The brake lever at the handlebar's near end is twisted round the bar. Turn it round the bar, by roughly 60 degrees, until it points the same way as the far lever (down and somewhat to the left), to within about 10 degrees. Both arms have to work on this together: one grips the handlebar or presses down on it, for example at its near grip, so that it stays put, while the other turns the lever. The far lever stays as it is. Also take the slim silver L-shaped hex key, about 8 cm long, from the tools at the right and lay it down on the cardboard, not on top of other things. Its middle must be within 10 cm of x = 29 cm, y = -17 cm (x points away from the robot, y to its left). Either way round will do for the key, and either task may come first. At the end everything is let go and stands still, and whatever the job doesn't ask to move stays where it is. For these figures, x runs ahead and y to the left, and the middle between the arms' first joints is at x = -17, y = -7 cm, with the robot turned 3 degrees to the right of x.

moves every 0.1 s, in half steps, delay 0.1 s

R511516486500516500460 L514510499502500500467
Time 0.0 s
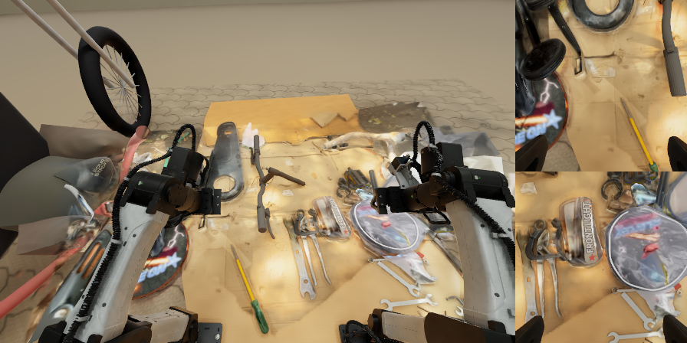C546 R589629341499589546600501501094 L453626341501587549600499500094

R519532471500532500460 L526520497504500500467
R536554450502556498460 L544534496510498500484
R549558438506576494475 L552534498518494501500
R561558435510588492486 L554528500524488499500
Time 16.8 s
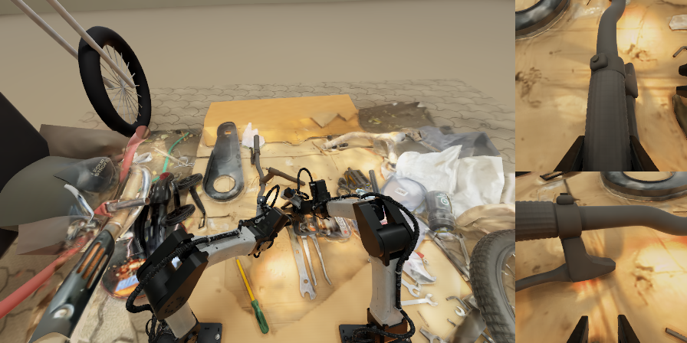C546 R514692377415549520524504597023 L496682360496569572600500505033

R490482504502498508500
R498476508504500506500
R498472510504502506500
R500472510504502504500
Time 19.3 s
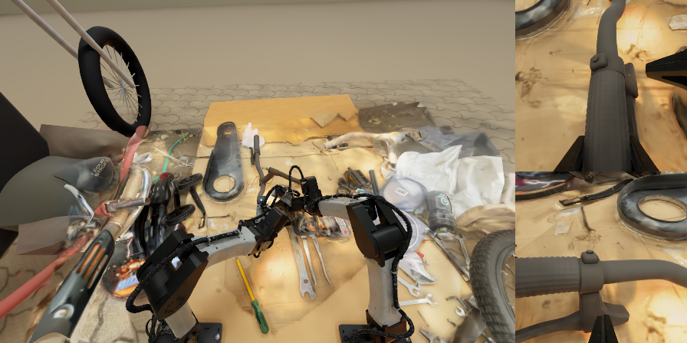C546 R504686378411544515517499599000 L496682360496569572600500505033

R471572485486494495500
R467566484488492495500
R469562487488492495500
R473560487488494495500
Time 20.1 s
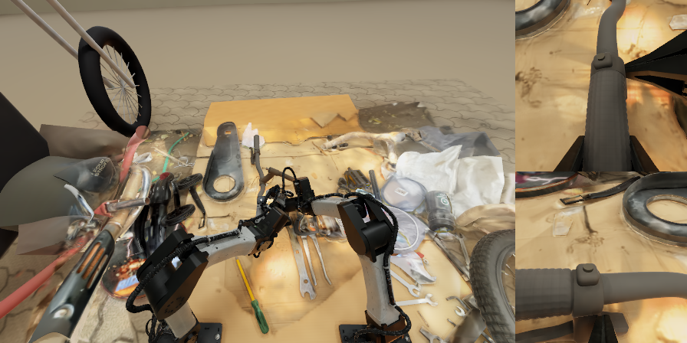C546 R499689379411544512513499599000 L496682360496569572600500505033

R463560470486490495500
R459558468486490495500
R464556464486490495500
R468554462486488495500
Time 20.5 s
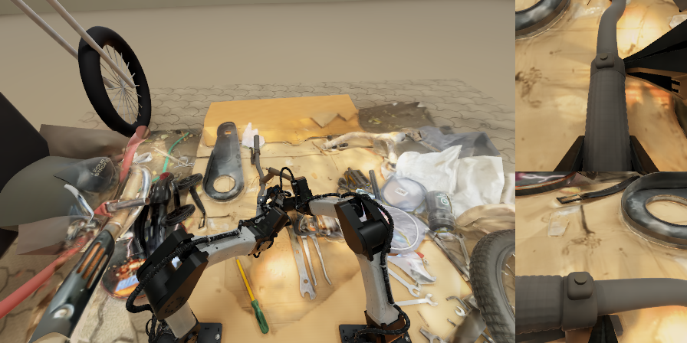C546 R497690380411544513513497599000 L496682360496569572600500505033

R470554461486488497500
R470552461486488497500
R472552459486488497500
R472552459484488497500
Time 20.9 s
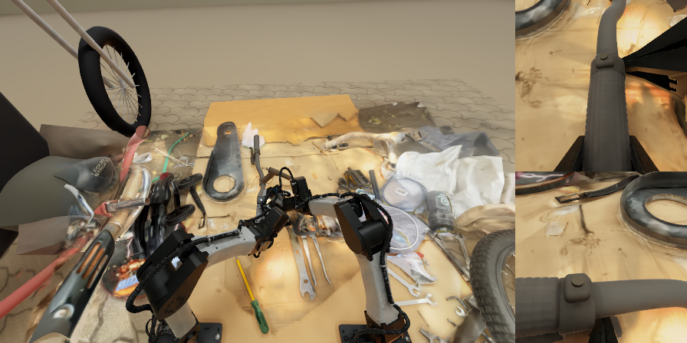C546 R497691380411544513513497599000 L496682360496569572600500505033

R474548459486488497500
R476546459484488497500
R478542457484488497500
R480540457484490497500
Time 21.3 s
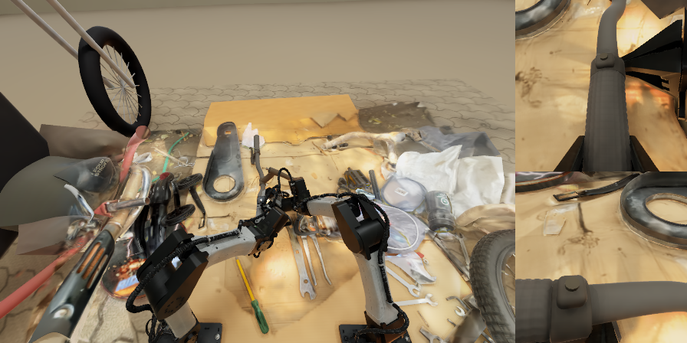C546 R496692381411544513513496599000 L496682360496569572600500505033

R482540455484490497500
R482540455484490497500
R476538455484488497500
R470536455486486497500
R468536456486486497500
R470536455486486497500
R472532453486486499500
R474530453486486499500
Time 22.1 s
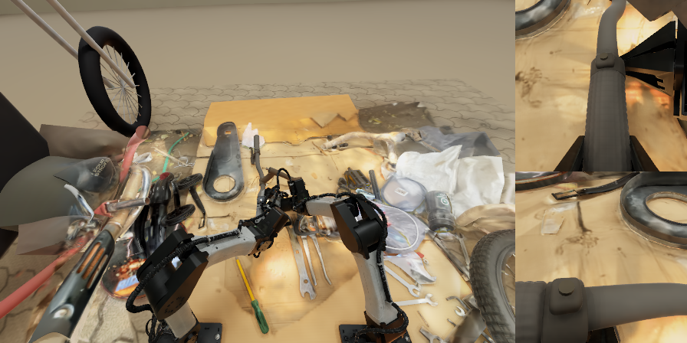C546 R495693381412545513513496599000 L496682360496569572600501505033

R474530453486486499500
R474530453486486499500
R474530453486486499500
R474532453486486499500
R474530453486486499500
R490522451486490499500
R504516450486492499500
R512512451484494499500
R512512449484494497500
R520506449482496497500
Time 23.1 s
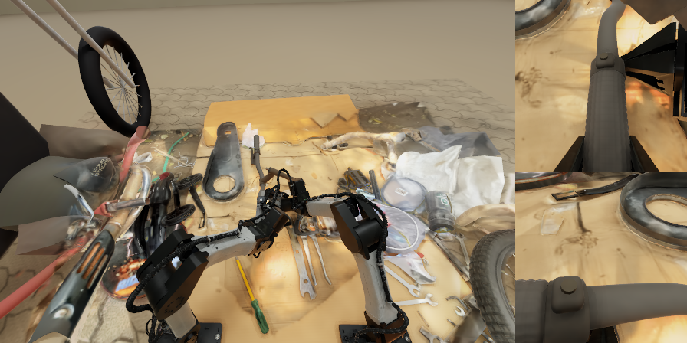C546 R495693381411544515513494599000 L496682360496569572600501505033

R526504449480496497500
R528504451480496499500
R528506453480498499500
R530506455480498499500
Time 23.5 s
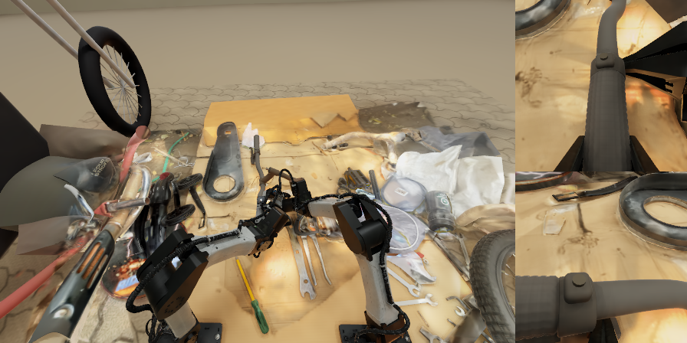C546 R497691380411544516514493599000 L496682360496569572600501505033

R532508455478498497500
R532508459478500497500
R528510463480500497500
R526510465482500497500
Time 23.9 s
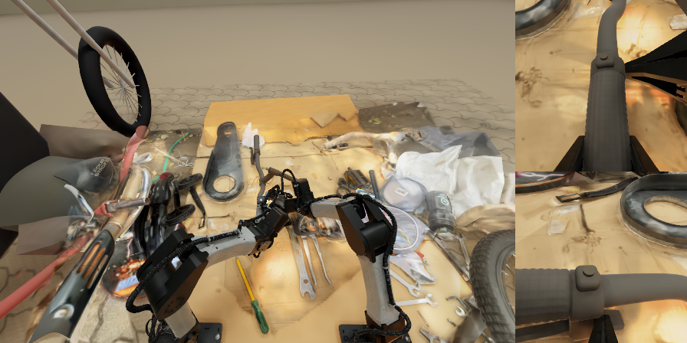C546 R499690379411544515515495599000 L496682360496569572600501505033

R521510469482498497500
R521510469482498497500
R521510471482498497500
R519510471484500497500
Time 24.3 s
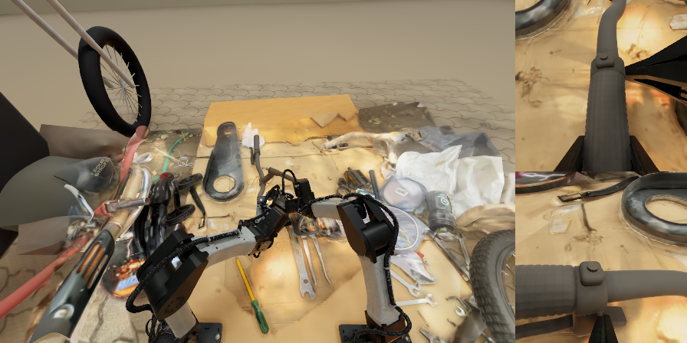C546 R499691377411544513514499599000 L496682360496569572600501505033

R517506483490502498500
R514494503
R509484516506504498500
R507486518508504500500
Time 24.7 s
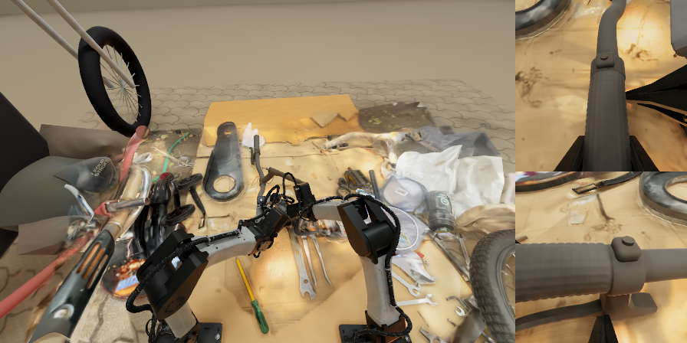C546 R500692372411546508512506599000 L496682360496569572600501505033

R503492514506504498500
R503498514506504498500
R503498514504504498500
R503498514
R503498514
R503498514
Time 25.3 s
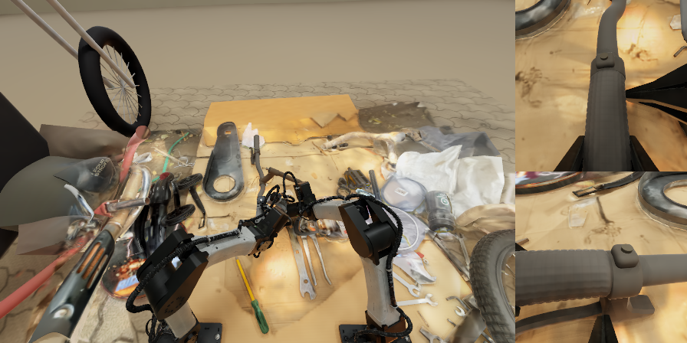C546 R501692372411546508512505599000 L496682360496569572600501505033

R501498512
R502498510
R500500506
hold
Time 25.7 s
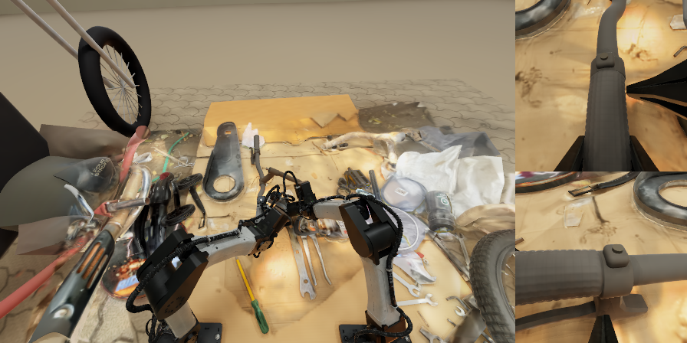C546 R501691373412546510513504599000 L496682360496569572600501505033

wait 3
R502508502
R502514502
R504518504498500500500
R502524502
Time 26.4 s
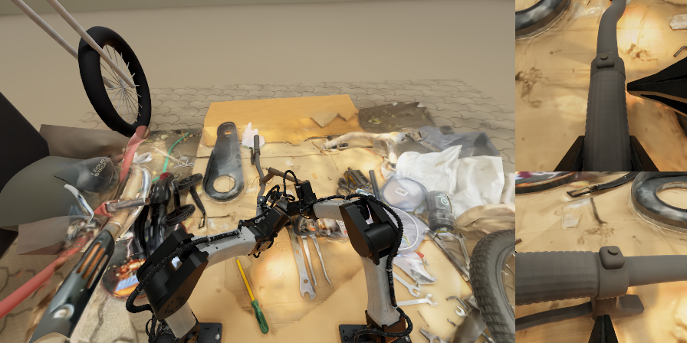C546 R501691374412546511514503599000 L496682360496569572600501505033

R500532500494500498500
R498538498492498498500
R498540496492498498500
R498542492490498498500
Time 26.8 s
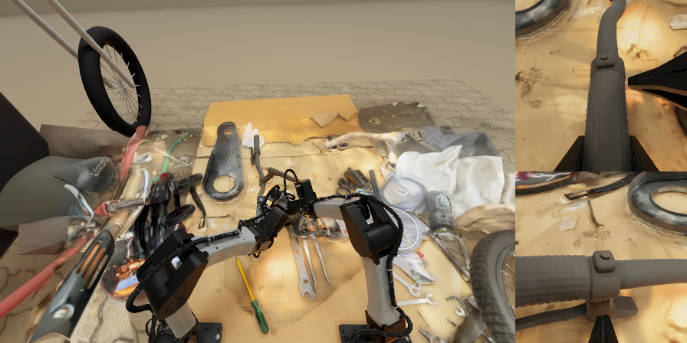C546 R501690376412545512514501599000 L496682360496569572600501505033

R501544488490498498500
R501542488490498498500
R501542488490498498500
R501542488490498498500
R500536490490498498500
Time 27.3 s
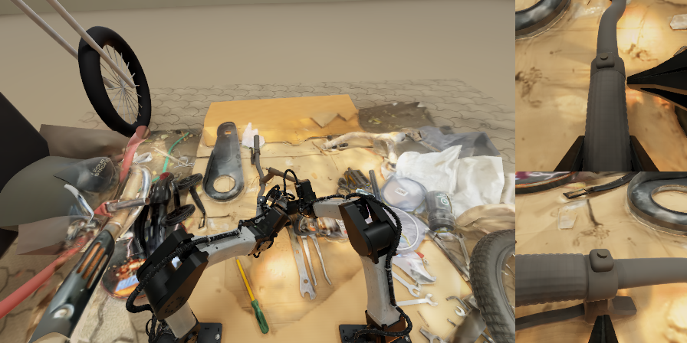C546 R501692376412546511514503599000 L496682360496569572600501505033

R500520492
R498506494
R498498496
R498498496
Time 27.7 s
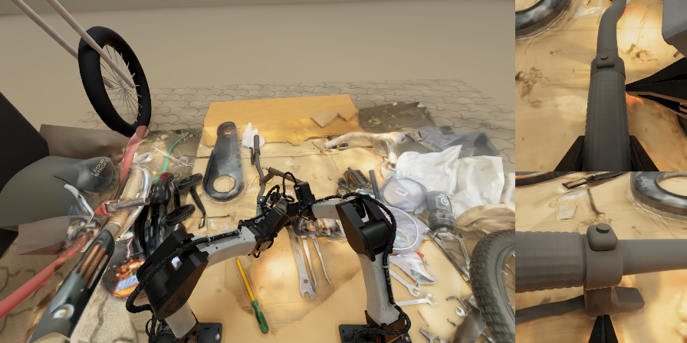C546 R501695375412547510514505599000 L496682360496569572600501505033

R498498496
R498498496
R498498496
R498498496
R498498496
R498500496
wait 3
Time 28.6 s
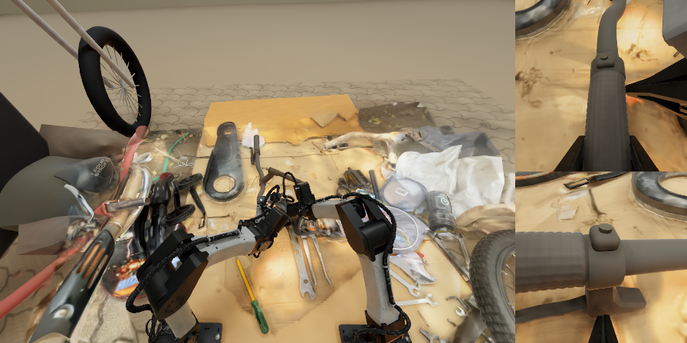C546 R501695375412547509514506599000 L496682360496569572600501505033

R494502494
R488506489500498500500
R484508491500496500500
R478510491
R472510493500494500500
